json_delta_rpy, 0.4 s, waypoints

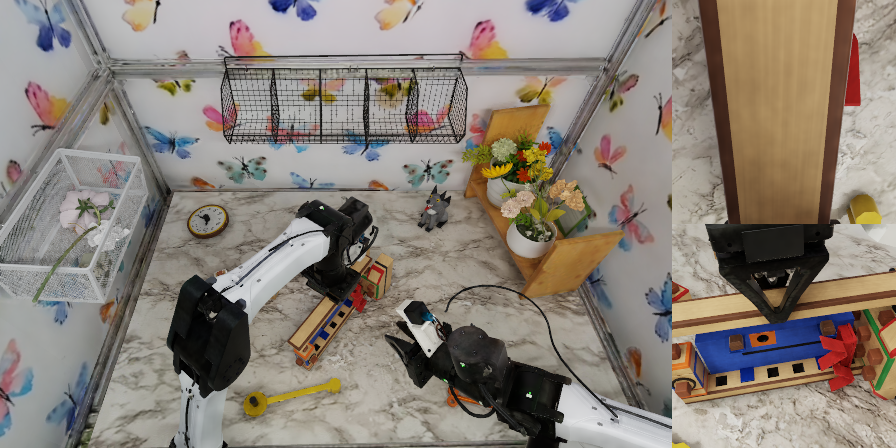R 200 -51 183, 65 63 -42, 69 -72 0, 34. L 303 65 141, 3 -5 -100, -60 -80 2, 31. Camera -120 62 867, 65 0 -76, -1 -100 0

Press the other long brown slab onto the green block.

{"right": {"rotation": {"roll": 0.1, "pitch": 0.0, "yaw": -0.1}}, "left": {"position": {"x": 0.6, "y": -1.0, "z": -16.6}, "rotation": {"roll": -0.3, "pitch": -0.4, "yaw": 0.4}, "grip": 0.16}}
